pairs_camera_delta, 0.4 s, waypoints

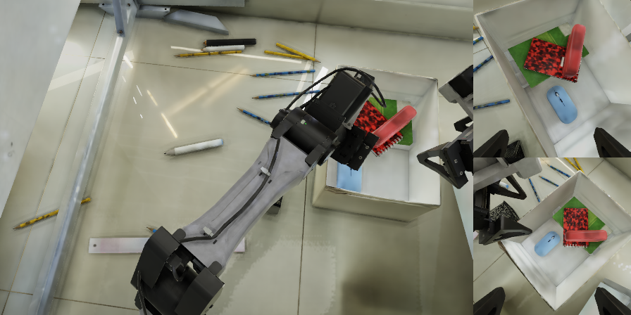R 331 -26 602, -36 -6 93, 79 -55 27, 91. L 201 -44 719, 48 -5 87, 76 52 -39, 89. Camera 845, 0 -37 -93

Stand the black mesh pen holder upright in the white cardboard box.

R: grip=+1 | L: position x=-112 y=+61 z=+4 rotation rx=-6.6 ry=-14.1 rz=-10.2 grip=+3
